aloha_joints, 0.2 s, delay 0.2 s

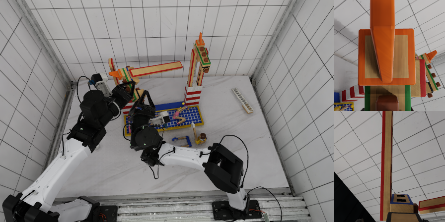R joints 64 114 83 63 65 91, 354 70 353, 97 -8 22, 23 49 -84, 53. L joints -23 72 66 1 6 -58, 390 114 374, 86 -49 -10, -18 -49 85, 31. Camera -99 -2 933, 55 -2 -83, -4 -100 0
[-0.407, 1.261, 1.158, 0.010, 0.103, -1.019, 0.33, 1.119, 1.985, 1.441, 1.099, 1.142, 1.592, 0.56]

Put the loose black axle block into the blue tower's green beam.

[-0.407, 1.255, 1.158, 0.032, 0.105, -1.018, 0.00, 1.177, 1.975, 1.373, 1.220, 1.196, 1.506, 0.57]
